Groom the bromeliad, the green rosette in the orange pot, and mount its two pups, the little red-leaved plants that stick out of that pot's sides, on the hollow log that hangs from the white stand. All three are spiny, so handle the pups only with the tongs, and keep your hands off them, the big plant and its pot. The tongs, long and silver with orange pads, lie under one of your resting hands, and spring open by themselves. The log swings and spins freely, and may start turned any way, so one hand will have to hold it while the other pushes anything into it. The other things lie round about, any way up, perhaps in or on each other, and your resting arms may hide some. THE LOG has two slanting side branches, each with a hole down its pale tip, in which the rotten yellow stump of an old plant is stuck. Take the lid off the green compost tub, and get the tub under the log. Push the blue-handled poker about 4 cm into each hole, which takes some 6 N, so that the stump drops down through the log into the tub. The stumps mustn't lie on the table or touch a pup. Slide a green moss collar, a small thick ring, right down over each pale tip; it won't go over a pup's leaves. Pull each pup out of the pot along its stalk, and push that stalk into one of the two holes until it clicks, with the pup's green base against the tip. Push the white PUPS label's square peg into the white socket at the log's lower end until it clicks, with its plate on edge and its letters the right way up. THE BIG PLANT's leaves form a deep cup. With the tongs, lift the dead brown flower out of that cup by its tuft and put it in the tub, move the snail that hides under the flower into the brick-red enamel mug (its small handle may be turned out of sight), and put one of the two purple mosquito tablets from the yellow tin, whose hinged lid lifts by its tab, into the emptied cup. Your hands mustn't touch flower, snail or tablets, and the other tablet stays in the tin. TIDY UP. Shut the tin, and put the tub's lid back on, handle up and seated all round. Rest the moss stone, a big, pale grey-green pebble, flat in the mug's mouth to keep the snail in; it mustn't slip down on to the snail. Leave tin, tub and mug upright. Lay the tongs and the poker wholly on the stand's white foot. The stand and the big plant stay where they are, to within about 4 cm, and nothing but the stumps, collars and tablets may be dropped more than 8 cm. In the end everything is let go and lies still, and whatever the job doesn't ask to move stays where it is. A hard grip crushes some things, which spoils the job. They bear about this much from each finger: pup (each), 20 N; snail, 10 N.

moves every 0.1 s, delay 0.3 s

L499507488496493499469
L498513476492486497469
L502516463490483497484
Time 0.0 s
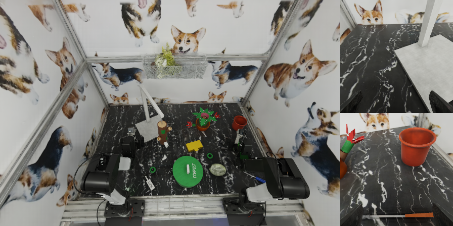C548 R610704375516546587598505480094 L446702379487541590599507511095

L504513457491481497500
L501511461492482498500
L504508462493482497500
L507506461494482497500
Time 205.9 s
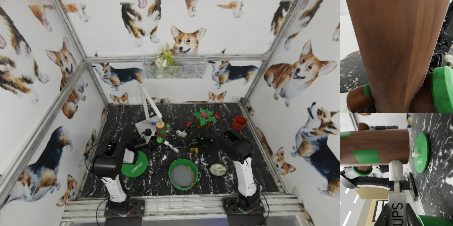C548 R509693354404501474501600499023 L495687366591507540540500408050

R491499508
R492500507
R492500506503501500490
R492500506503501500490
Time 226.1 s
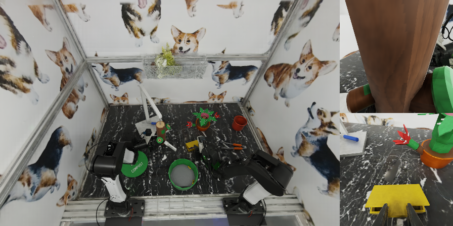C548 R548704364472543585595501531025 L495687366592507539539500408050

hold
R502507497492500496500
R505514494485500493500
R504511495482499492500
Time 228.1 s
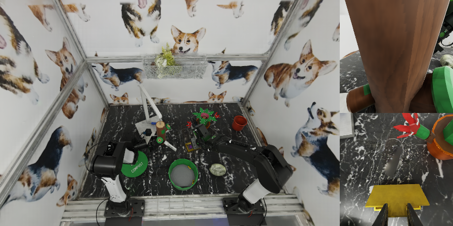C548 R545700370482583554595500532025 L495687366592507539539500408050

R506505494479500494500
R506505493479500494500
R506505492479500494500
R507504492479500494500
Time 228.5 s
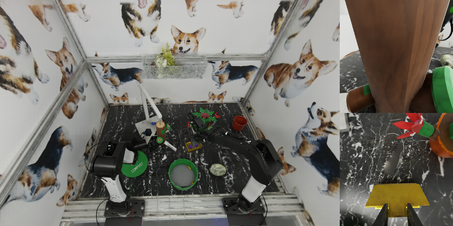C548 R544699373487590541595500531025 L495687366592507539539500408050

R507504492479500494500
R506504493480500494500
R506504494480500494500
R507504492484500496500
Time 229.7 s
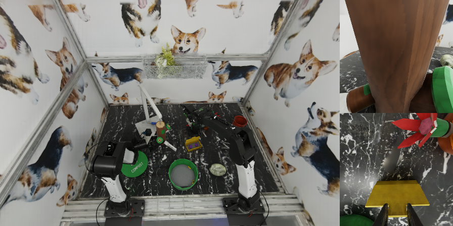C548 R542699378497599512595499531025 L495687366592507539539500408050

R504502497496500500500
R504502497496500500500
R504502497496501500500
R504502497496501500500
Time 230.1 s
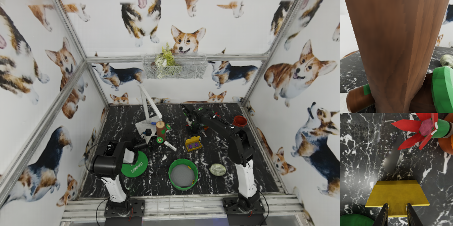C548 R542699378497599511595499531025 L495687366592507539539500408050

R504502497497501500500
R503503497
R502503497
R502503497
R502502498
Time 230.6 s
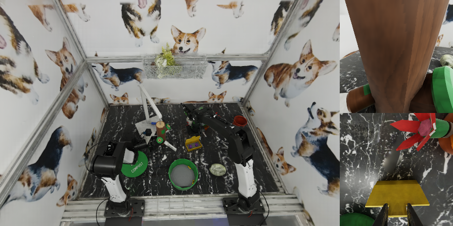C548 R543699378496599510595501531025 L495687366592507539539500408050

R502502498
R502502498
R502502498
R502502498
R501502498
R501502498
R501502498
R502502498
R501502498499500499518
R501502498499500499518
R500500500500500500511
R496494504503499501500
R495492505504499502500
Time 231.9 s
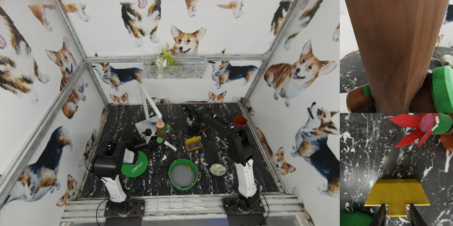C548 R543700377497600506595501530037 L495687366592507539539500408050

R495492505504499502500
R496493505504499502500
R496493505504500502500
R500482500502501501500
R503470493500502500500
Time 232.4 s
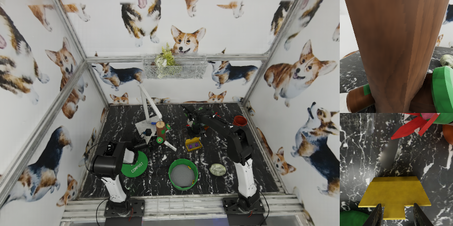C548 R544701376498600504595500530042 L495687366592507539539500408050

R507464494500506501500
R509462495500510502500
R517465493498515503500
R524467491496520504500
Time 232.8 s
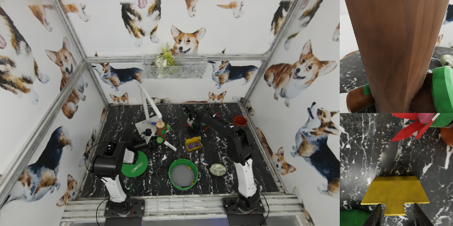C548 R544699376498600505595500530042 L495687366592507539539500408050

R530469491495524504500
R530469493496526505500
R529474494496526506500
R528479493496526507500
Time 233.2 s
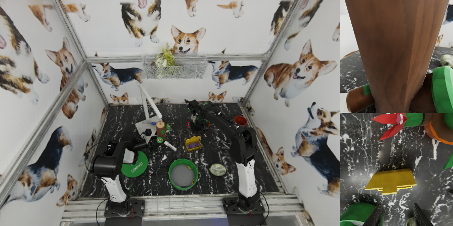C548 R548690376496600504599503517042 L495687366592507539539500408050

R528487494496526507500
R528494494496526506500
R528502492495526506500
R528507494495526506500
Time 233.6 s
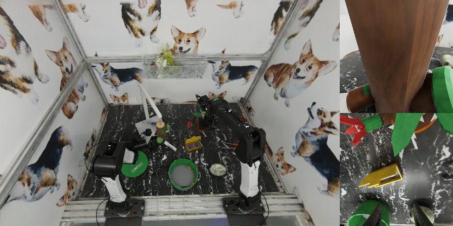C548 R559684377493600503599508491042 L495687366592507539539500408050

R528509494496527506500
R527508496496527506500
R527508496497526506500
R527508497497526506500
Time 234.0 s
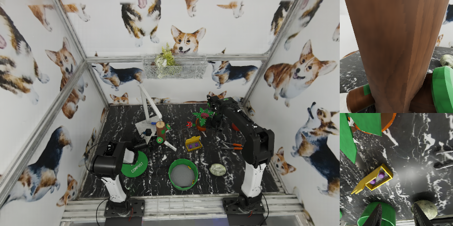C548 R570686375489599499593510465042 L495687366592507539539500408050

R527509496497526506500
R527509497497526506500
R527508497497526506500
R527508497497526506500
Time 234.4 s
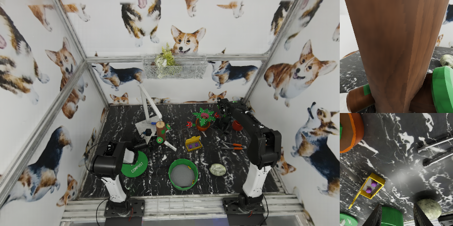C548 R580691373485599498580511441042 L495687366592507539539500408050

R527509496496526506500
R527509495496526506500
R527510495496526505500
R527511495496526505500
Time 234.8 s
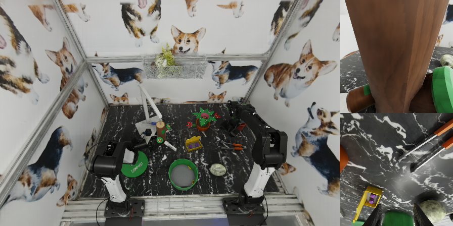C548 R590695372480598498561511422042 L495687366592507539539500408050

R527510496496525505500
R527510495495525505500
R527511495495525506500
R525513493494524506500
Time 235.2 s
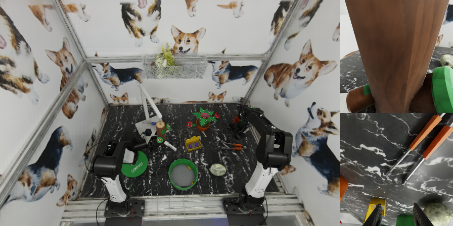C548 R601700371476597499538509408042 L495687366592507539539500408050

R516512494495518505500
R513513494495515504500
R510513494494512504500
R510514494494512504500
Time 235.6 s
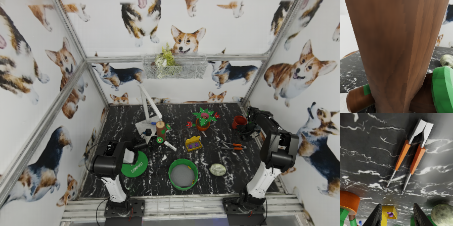C548 R611702370472596504514508401042 L495687366592507539539500408050

R510514494494511504500
R507512494495509504500
R504512493495507504500
R503512493494507504500
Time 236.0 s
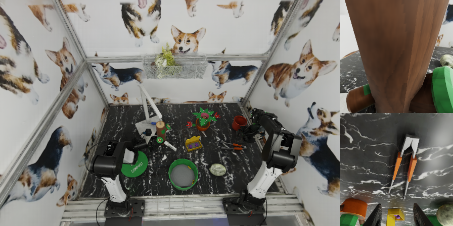C548 R615703370471596506502506400042 L495687366592507539539500408050

R504512493494507504500
R505513493494507504500
R504511493495506504500
R501510494495504503500
